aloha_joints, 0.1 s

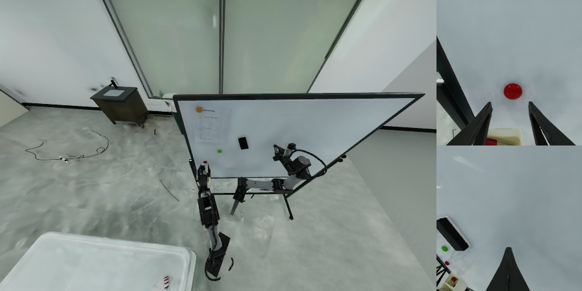R joints 19 7 98 -80 63 0, -101 -422 1409, 71 -70 8, -69 -71 -16, 0. L joints -48 121 59 62 15 0, 345 -216 1140, 45 -89 -1, -89 -45 0, 59. Camera 9 206 2046, 28 -57 -77, -90 -44 0
[-0.831, 2.119, 1.037, 1.076, 0.265, -0.002, 0.63, 0.334, 0.129, 1.710, -1.398, 1.104, 0.002, 0.00]

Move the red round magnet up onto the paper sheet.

[-0.837, 2.127, 1.047, 1.073, 0.253, 0.004, 0.62, 0.335, 0.128, 1.711, -1.398, 1.106, 0.000, 0.00]
